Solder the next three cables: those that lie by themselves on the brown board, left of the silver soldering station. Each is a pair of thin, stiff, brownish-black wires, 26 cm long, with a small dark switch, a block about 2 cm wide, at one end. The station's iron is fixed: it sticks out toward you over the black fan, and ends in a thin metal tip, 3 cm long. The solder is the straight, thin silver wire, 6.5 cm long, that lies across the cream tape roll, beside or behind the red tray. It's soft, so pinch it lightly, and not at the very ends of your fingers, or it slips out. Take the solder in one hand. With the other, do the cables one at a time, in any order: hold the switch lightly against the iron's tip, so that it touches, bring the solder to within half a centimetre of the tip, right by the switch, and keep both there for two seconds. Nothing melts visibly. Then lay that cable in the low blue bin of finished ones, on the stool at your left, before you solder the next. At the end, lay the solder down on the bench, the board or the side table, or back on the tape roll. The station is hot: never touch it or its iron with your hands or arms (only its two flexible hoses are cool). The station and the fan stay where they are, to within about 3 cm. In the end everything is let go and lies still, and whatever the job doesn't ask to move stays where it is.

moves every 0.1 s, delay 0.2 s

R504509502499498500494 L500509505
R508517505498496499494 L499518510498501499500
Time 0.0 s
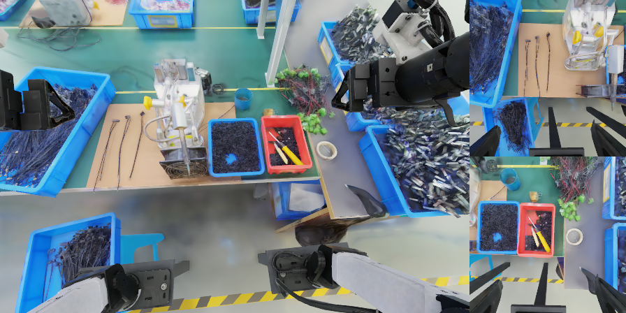C562 R562562317494588547599501510092 L426561301496588547600500508092

R512526508497493498488 L498527516498501499490
R513531509496491498491 L499532520498501498490
R514534510495489499487 L500536521497501498489
R513535510495488499490 L502536521496501497493
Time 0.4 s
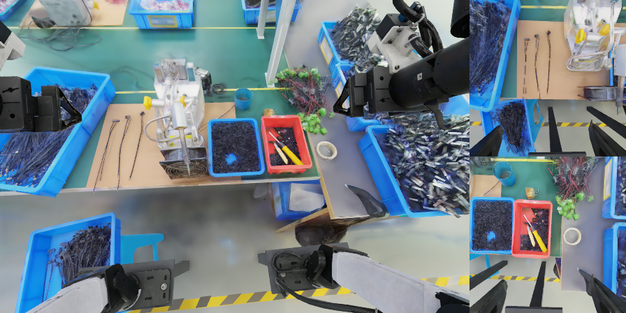C562 R565568318495590544599500512081 L424568305497589545600499508085

R513534510496487499486 L502535521496501497491
R513534510496487499491 L502535522497501497493
R513534510496487499487 L502536522497501497491
R513534510496487499490 L503536521497501497493
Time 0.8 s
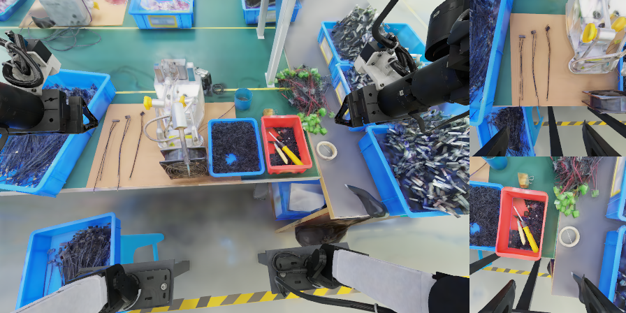C562 R570581322493593537598499520063 L424581312499591541600498507072

R513535509496487499487 L503536521497501497491
R514534510496488499491 L503536522497500496493
R513535509496488499488 L503537522497500496491
R513536509496488499491 L504537522497500496493
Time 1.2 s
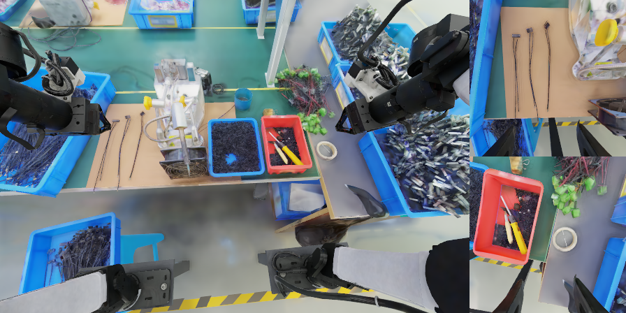C562 R575593325492595531595498530046 L423594319501593537600497505059

R512536508496489499489 L505537521497500495491
R512537508496489499492 L505536521497500495494
R511537507496489499490 L505537522497500495491
R511536506496490499494 L506534521497501495493
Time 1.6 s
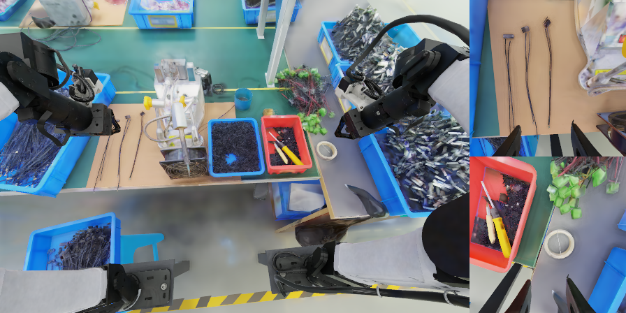C562 R580605329491596525592499540031 L422606325502594534600496504048

R508526503497493499500 L506524515498500496500
R507521502498494499494 L505518514499500496493
R507518503498495499494 L505513516501500497493
R507519502498495499500 L505513517501500497500
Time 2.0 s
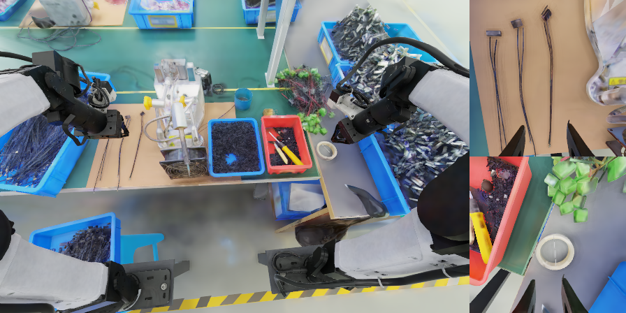C562 R582615331489597521588500547023 L422618330505596528600494504038

R507518501498496499500 L505510517501500497500
R506514501499497499500 L504505516502500497500
R505511501 L504501517503500497500
R504511500498498499500 L503498518504499498500
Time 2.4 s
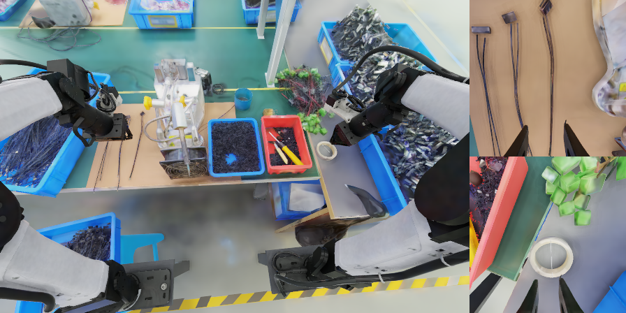C562 R583620332489598519587500550019 L422624331506597525600493503034

R504511500 L503498519504499498500
R505511500499498499500 L503499518504500498500
R505511501499498500500 L503500518504500498500
R504508499 L504498516504500498500
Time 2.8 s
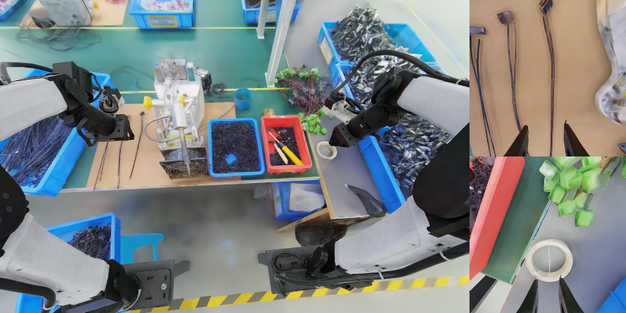C562 R584623332490598518586500551019 L422627332507597524600492503034

R503506499 L504495515504500498500
R503503500 L504493515504500498500
R502503500 L504492515504499498500
R502503500 L504493514504499498500
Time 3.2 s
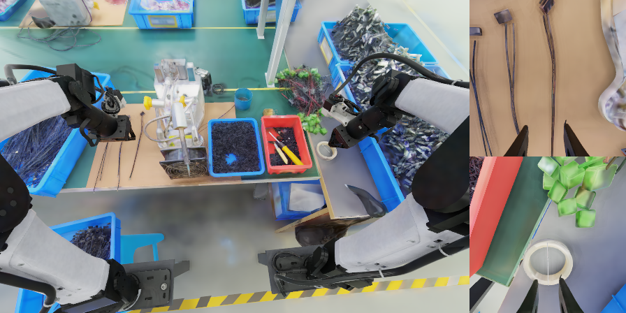C562 R585625332489598517585500552019 L422629333507597524600492503034

R502503500 L504493513504499498500
R502503500 L503495510503500498500
R501502500 L502497506
L501499503
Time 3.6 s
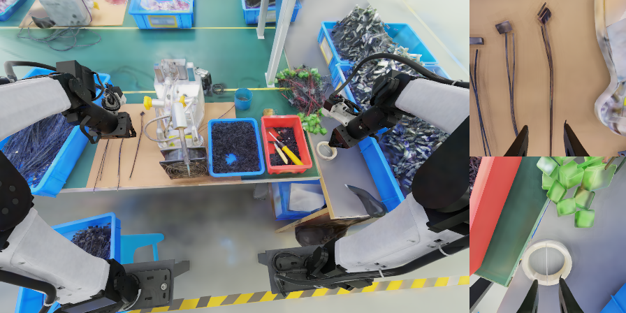C562 R585625332489598517585500553019 L422628336508596526600491503034

hold
hold
hold
hold
